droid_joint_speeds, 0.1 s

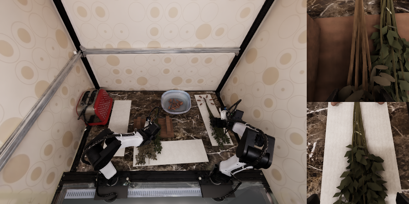R joints -25 90 45 -7 -18 -21, 365 -427 76, 66 1 -75, 1 -100 -1, 94. L joints -51 93 42 -9 -26 -37, 291 94 50, 63 -4 -78, -6 -100 0, 49. Camera -127 67 896, 64 -1 -77, -1 -100 0

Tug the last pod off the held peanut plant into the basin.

[0.17, 0.59, 0.89, -1.04, 0.36, -0.10, 0.00, 0.01, -0.09, 0.00, -0.01, -0.06, 0.06, 0.31]
